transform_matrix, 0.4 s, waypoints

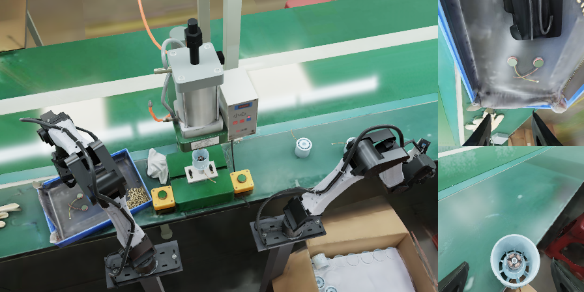R 132 -715 46, 60 -68 -43, -75 -66 -1, 89. L 291 413 122, -8 23 -97, -95 -31 1, 42. Camera -453 118 1215, 56 -14 -82, -25 -97 0
right matrix: 0.280 -0.752 0.597 0.132 -0.326 -0.659 -0.677 -0.715 0.903 -0.005 -0.430 0.046; gripper: 0.089
left matrix: 0.297 -0.952 -0.081 0.291 -0.923 -0.307 0.232 0.413 -0.246 0.005 -0.969 0.122; gripper: 0.042

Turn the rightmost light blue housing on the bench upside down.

right matrix: 0.269 -0.774 0.573 0.140 -0.339 -0.633 -0.696 -0.732 0.901 -0.007 -0.433 0.026; gripper: 0.090
left matrix: 0.297 -0.952 -0.079 0.291 -0.923 -0.308 0.233 0.413 -0.246 0.004 -0.969 0.122
